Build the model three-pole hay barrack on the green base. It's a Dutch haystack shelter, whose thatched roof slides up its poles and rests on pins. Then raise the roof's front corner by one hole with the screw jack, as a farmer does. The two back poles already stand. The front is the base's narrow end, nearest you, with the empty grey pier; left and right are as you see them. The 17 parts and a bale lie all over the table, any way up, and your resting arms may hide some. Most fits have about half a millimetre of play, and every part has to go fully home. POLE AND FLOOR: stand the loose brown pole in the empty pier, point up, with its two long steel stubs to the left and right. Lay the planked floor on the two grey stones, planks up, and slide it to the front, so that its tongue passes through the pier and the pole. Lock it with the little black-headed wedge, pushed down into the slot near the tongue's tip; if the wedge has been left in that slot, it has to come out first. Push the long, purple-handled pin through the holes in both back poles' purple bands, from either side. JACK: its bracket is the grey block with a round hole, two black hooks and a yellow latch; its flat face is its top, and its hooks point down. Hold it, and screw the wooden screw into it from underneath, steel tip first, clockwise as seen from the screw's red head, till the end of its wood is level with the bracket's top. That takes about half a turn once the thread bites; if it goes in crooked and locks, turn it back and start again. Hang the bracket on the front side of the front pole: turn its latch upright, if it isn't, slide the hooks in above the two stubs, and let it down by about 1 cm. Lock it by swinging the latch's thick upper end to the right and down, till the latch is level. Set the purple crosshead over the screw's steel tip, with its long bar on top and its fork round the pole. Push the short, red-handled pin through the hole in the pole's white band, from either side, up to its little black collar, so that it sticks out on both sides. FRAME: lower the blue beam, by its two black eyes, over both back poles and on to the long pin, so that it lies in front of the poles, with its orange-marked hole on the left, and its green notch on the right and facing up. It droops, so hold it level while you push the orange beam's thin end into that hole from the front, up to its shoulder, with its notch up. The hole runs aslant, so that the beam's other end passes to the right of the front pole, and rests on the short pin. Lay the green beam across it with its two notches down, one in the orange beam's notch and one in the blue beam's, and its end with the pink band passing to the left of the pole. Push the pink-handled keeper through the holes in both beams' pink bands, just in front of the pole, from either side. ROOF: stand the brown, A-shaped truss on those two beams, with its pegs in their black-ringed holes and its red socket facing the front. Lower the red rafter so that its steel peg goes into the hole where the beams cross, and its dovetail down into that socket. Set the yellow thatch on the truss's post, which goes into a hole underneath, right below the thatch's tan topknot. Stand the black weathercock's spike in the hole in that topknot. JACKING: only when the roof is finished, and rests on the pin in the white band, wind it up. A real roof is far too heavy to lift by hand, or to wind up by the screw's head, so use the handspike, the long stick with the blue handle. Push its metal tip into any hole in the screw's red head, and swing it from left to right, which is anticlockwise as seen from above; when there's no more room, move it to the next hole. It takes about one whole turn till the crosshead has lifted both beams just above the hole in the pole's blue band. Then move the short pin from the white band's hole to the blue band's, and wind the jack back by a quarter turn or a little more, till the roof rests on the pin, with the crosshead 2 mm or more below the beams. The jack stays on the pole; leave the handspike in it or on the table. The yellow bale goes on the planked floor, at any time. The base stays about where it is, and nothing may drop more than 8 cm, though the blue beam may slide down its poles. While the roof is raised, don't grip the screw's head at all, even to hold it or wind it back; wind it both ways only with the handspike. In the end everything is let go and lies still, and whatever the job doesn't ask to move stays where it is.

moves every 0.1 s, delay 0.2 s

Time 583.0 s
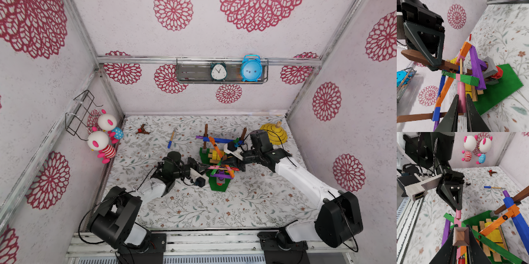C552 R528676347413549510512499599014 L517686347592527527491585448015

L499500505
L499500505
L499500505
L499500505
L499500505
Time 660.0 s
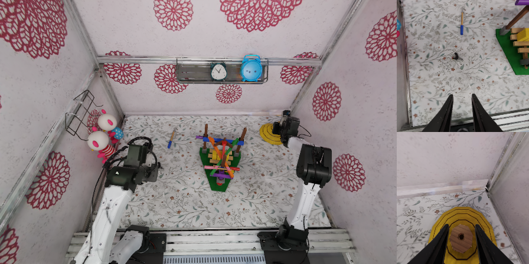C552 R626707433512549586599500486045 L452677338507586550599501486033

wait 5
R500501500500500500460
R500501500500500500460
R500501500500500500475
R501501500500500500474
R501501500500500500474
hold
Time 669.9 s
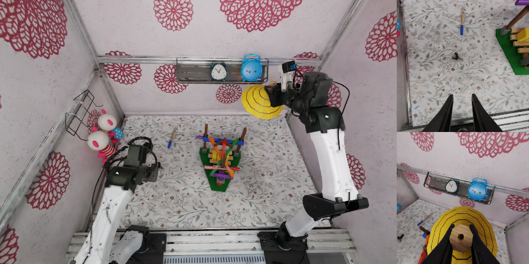C552 R567606392468528590594496535026 L452677338507586550599501486033

R473509486497488497490
R473515489496488497490
R473520490495487497490
R472523491494487497490
R472521490495487497490
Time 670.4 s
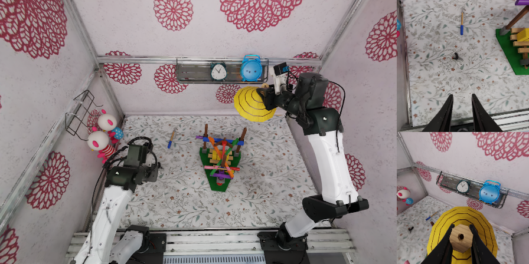C552 R558607388457529585588494546026 L452677338507586550599501486033

R471521489495487497490
R471523489494487497490
R472522490494487497490
R472523489494487497490
R472527490493487497490
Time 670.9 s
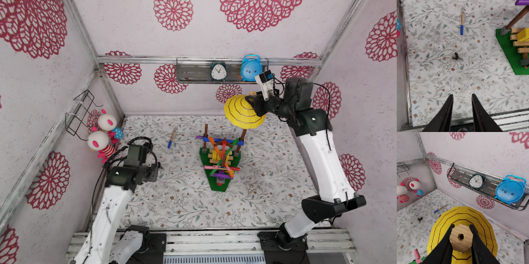C552 R548614385447535577581494558026 L452677338507586550599501486033

R472531490492487496490
R472530489492487496490
R472529488493486497490
R473529487493486497490
R473523490496487499490
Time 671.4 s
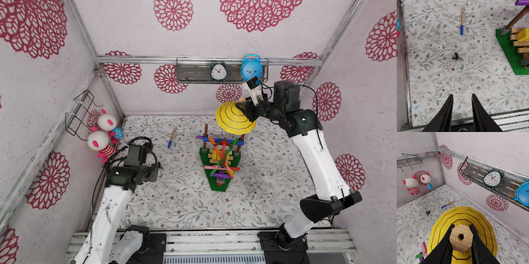C552 R539621382438540568572495569026 L452677338507586550599501486033

R472515493499489500490
R478519496500491501490
R484524498501494501490
R492532499500496500490
R496525495502497501490
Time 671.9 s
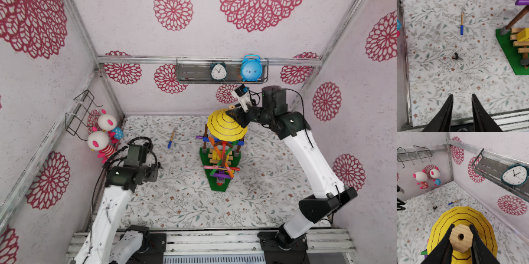C552 R531630379432544559564497577026 L452677338507586550599501486033

R497513492506497503490
R497509492507497503490
R496511492506497503490
R496516493504497502490
R497518493502497501490
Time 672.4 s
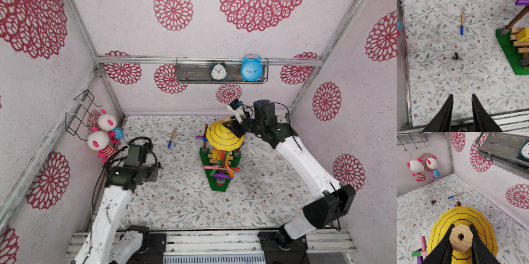C552 R531647379433548556564499577026 L452677338507586550599501486033

R497516493502497501490
R498509492502497501490
R498506490501497501490
R498498491502497501490
R497493491502497502490
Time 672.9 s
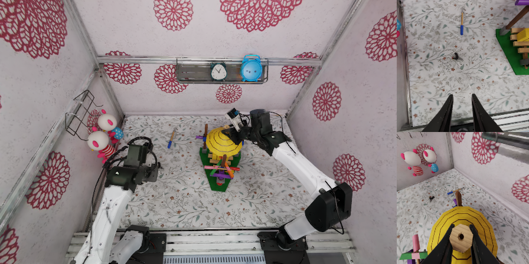C552 R531660379433550555563500577026 L452677338507586550599501486033

R497491492502497501490
R497491491502497501490
R497492491502497501490
R497492491501497501490
R498493492
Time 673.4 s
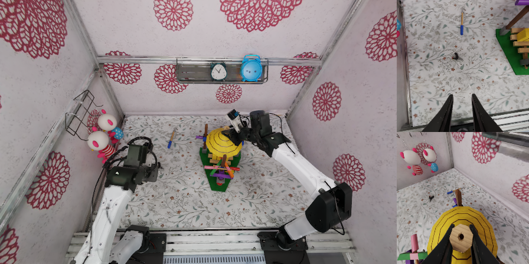C552 R531660379433550555563499577026 L452677338507586550599501486033

R498496495
R499499497
R499501499
R500502499
hold
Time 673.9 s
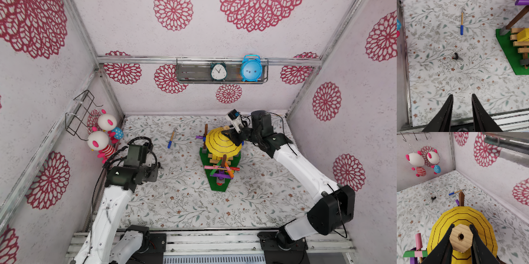C552 R530658377431548554561499579026 L452677338507586550599501486033

hold
hold
hold
hold
hold
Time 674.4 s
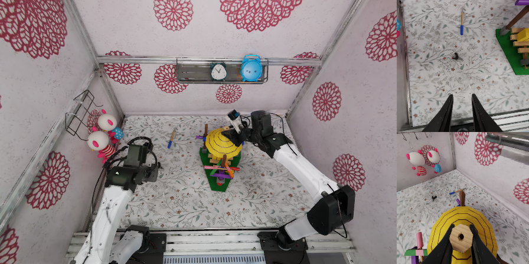C552 R530658376431549554561500579026 L452677338507586550599501486033

hold
R501499501
R501499500
R501502501
R501506501499501500490
R500506503500501500490
R499505505501501501490
R499509505
R500513505
R500518503501501501490
R501519502
R501520500500501500490
R502519498499501500490
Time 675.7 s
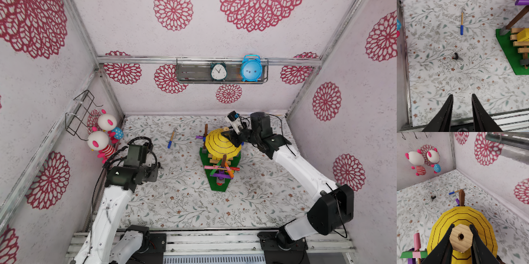C552 R530661377431548554561499579026 L452677338507586550599501486033

R502519497
R502519497496501499490
R502519498496501498490
R502519498496501498490
R502519498495501498490
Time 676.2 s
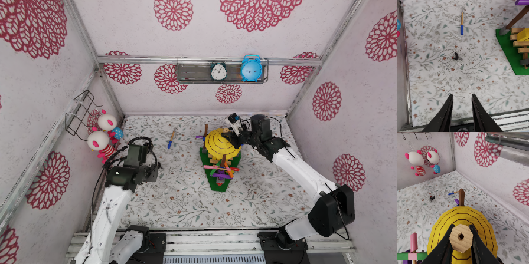C552 R530662377430545555561497579026 L452677338507586550599501486033

R502519497495501498490
R502519497495501498490
R502518498495501498490
R501517498495501498490
R500507501
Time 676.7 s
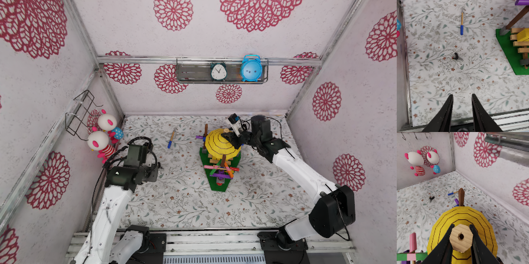C552 R531663376431546556561497579026 L452677338507586550599501486033

R500505501
R500505501
R500505501
R500504501
R500504501
R500504501
R500504500
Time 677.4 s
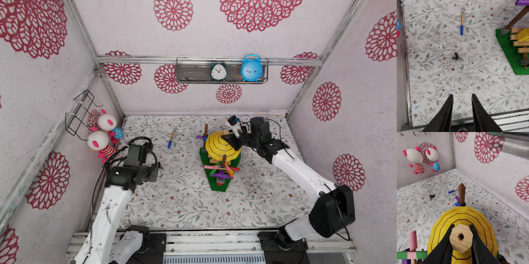C552 R531665376431547555562499579026 L452677338507586550599501486033

R500504500
R500504500
R500504500
R500504499
R500504499
R500502499
R500501500499500500490
R500501500499501500515
R500501500500501500515
R500501500500500500513
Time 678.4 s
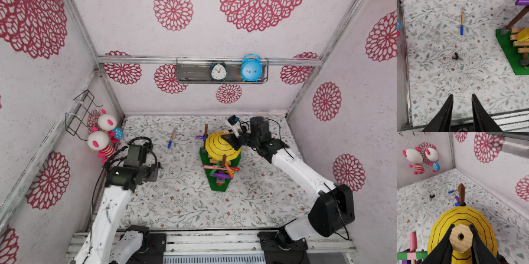C552 R531665376431547555562499578026 L452677338507586550599501486033

R502491500503500502500
R503490500502500502500
R503491500
R510488490501499501500
R517486479499497500500
R522481476500498500500
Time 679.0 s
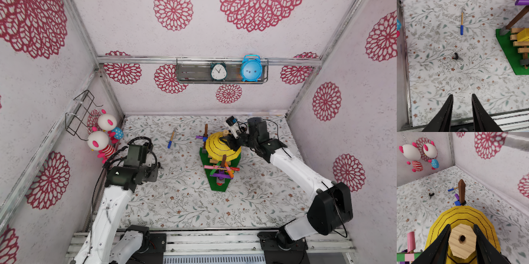C552 R530668376432550554562500578040 L452677338507586550599501486033

R524477479
R518474486504499502500
R513473492506500503500
R507476496507499503500
R503479498507499503500
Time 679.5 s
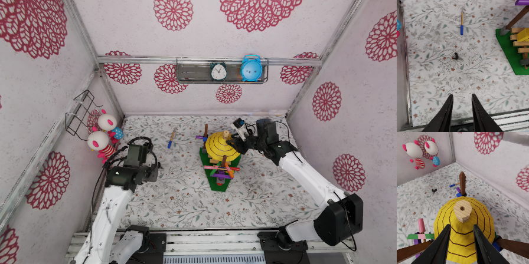C552 R538665370433553552563502578040 L452677338507586550599501486033

R501480499507498503500
R501480500507498503500
R501479500507498503500
R501479500507498503500
R500480500507499503500
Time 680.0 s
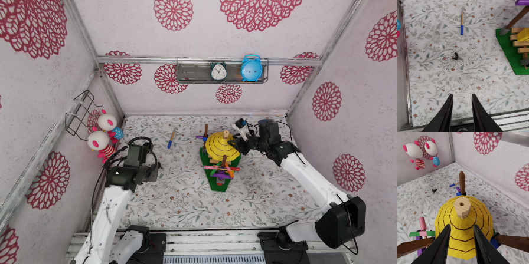C552 R539665369433553553563503577040 L452677338507586550599501486033

R499484501506499502500
R498489502504499502500
R499495503
R499497503
R500498502
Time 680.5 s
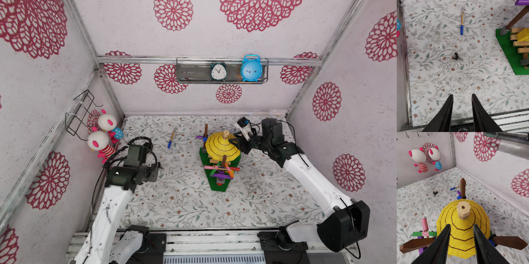C552 R539660369431548554562500579040 L452677338507586550599501486033

R500499502
hold
hold
hold
hold
hold
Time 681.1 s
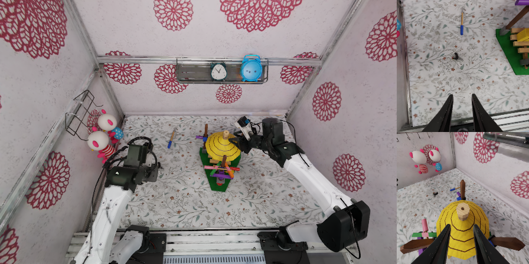C552 R539659369431547555562500579040 L452677338507586550599501486033

R500502501
R500502500
R523519492488512494500 L503505506491486491524
R546536483477524490500 L505510511483472481524
R566542471473532487500 L503515523477463478513
R575540460473536486500 L502519529475460478500
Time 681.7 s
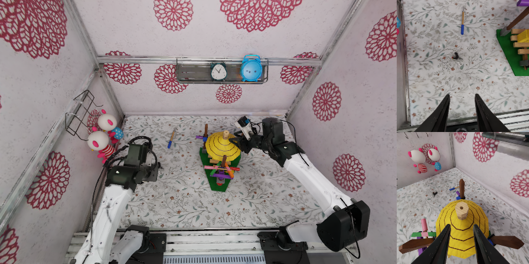C552 R541661369434551555565501576040 L452677339507587548600497491050

R576539451474535486500 L500522530475459480500
R574540447475534485500 L499523530475458482500
R570539445476532486500 L498529529474458484500
R565536444478530487500 L497534527472457486500
R553530449482525489500 L495540524472459488500
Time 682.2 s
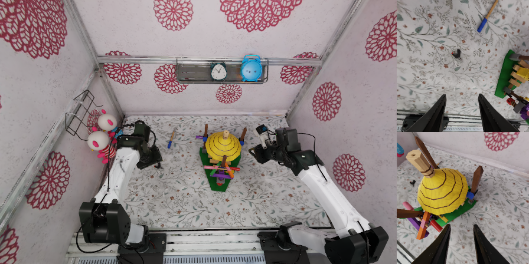C552 R566670358465572560589506545040 L450687353511596524588479543057

R543525455485521490500 L493543523472460490500
R532521465488515492500 L492541517475466492500
R525519472490512494500 L493539513477471494500
R519516478492509495500 L495529504481478495500
R513513482494506496500 L497521499485483496500
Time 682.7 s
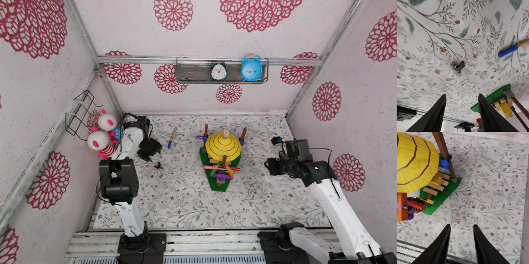C552 R581675345486583554598502521040 L447703367517598502556488582057

R510511486495505497500 L498514495488489498500
R508511488496504497500 L498512495490492499500
R508511489496504497500 L500509494491495499500
R507511489496503497500 L500508492492497499500
R506510490496503498500 L501505490492498499500
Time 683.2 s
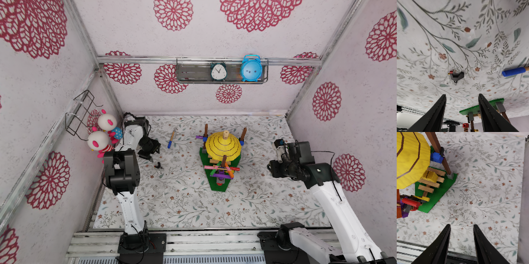C552 R584676342490584553599501517040 L445710371520598496541495591057

R505508491497502498500 L501504490493498499500
R504505495498502499500 L501504490493498499500
R502502497 L501505490493498499500
L500504491494499499500
L500503493495499500500
